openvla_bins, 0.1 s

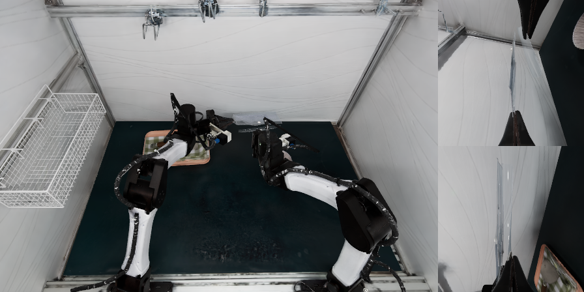R 147 -52 904, -5 -60 80, 3 80 60, 2. L 45 -98 938, 93 -24 26, 2 78 63, 1. Camera 886, 0 -64 -77

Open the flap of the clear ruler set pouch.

128 128 128 121 123 125 0 127 129 126 130 123 126 0
